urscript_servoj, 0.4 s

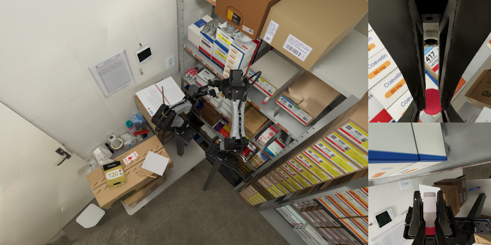R joints 32 74 101 -75 -10 69, 234 19 390, 46 49 -73, -36 -66 -67, 13. L joints -9 54 20 60 36 29, 269 22 370, 62 -69 36, -34 -66 -67, 28. Camera -493 -194 1407, 37 24 -90, 55 -84 0
servoj([0.5669, 1.2873, 1.7583, -1.3141, -0.1671, 1.1994]) # right
rq_move(219) # right
servoj([-0.1588, 0.9355, 0.3440, 1.0547, 0.6275, 0.5132]) # left
rq_move(178) # left

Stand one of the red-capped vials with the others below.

servoj([0.5669, 1.2873, 1.7592, -1.3136, -0.1676, 1.1988]) # right
rq_move(234) # right
servoj([-0.1610, 0.9370, 0.3401, 1.0584, 0.6324, 0.5070]) # left
rq_move(218) # left
